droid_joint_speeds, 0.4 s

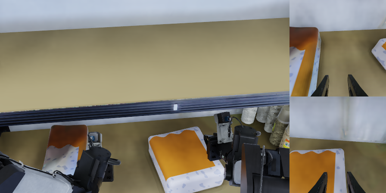R joints -16 77 19 37 -26 -6, 358 -298 137, 93 19 -31, 18 -98 -6, 34. L joints -46 87 31 25 -33 -21, 326 62 115, 89 -14 -43, -13 -99 4, 33. Camera -351 -3 868, 79 -9 -61, -12 -99 -1

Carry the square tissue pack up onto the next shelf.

[-0.27, 0.51, 0.14, 0.38, -0.43, -0.08, 0.64, -0.26, 0.46, 0.35, 0.08, -0.32, -0.11, 0.65]
